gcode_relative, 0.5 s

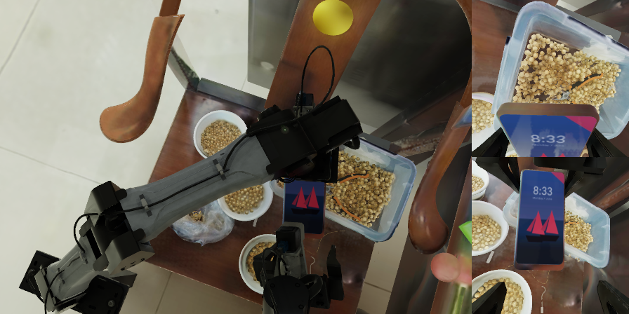R 220 -187 159, 79 -6 -62, 23 -90 38, 92. L 366 -144 136, 17 -24 -96, 22 -94 27, 77. Camera 165 -81 871, 23 8 -97, 34 -94 0

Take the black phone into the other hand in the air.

T1 G91 G1 X0.1 Y-0.4 Z0.1 A-0.3 B-0.2 C-0.3 S92.2
T2 G91 G1 X-1.1 Y-1.4 Z-1.1 A-0.3 B0.5 C-0.1 S66.7
